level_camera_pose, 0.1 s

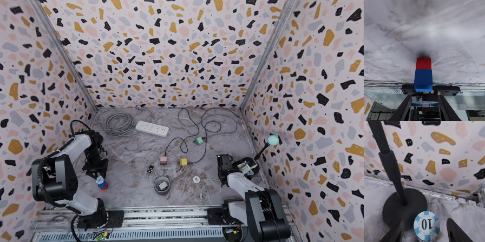R 382 798 339, 89 35 28, 30 -1 -95, 59. L -398 799 299, 4 92 -38, 100 0 9, 38. Camera 887, 2 76 65, 100 -3 0
R595700335589535528530499405059 L400700325504592462600500509038

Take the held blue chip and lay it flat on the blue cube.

R596699334590534527530498404060 L400699324504592460600500509034
